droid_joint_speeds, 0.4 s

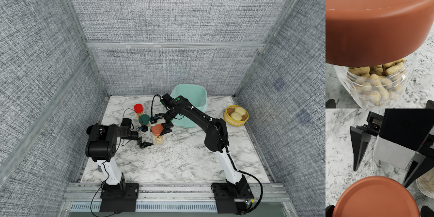R joints 41 134 130 -72 -37 -73, 313 100 156, -26 57 -78, 89 46 4, 88. L joints 0 105 46 -16 66 75, 299 150 71, 10 -92 -39, -100 -10 -2, 93. Camera -121 71 876, 64 0 -77, 0 -100 0

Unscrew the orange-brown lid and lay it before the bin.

[0.00, -0.02, -0.04, 0.03, -0.01, 0.02, 0.36, 0.00, 0.00, 0.00, -0.01, 0.00, 0.01, 0.00]
